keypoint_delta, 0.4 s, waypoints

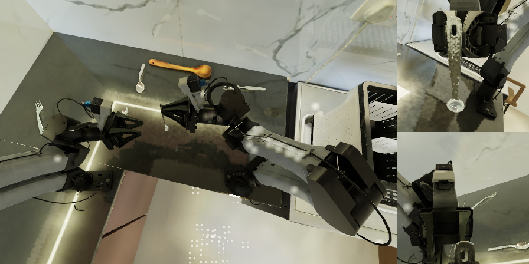R -86 449 213, -100 -4 8, 7 37 93, 13. L -174 494 174, 100 -6 7, 4 -39 -92, 42. Camera 676, 1 95 31, 100 -1 0

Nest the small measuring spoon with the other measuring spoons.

R494496492502492488497488480 L500490500499497493501495504
